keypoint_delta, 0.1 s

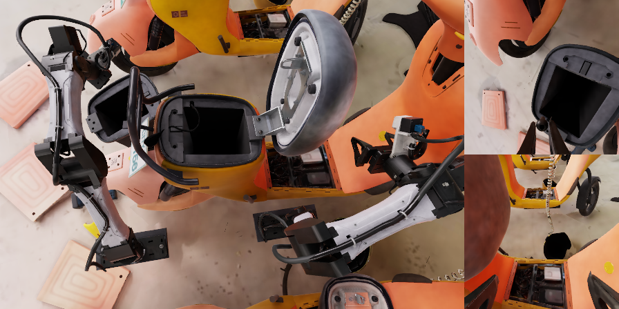R 408 584 205, -13 55 83, 99 3 14, 92. L -371 766 483, 1 86 51, 75 33 -57, 12. Camera 1321, 8 96 26, 100 -8 0

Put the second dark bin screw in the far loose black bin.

R500500500 L475569505491508480507512480
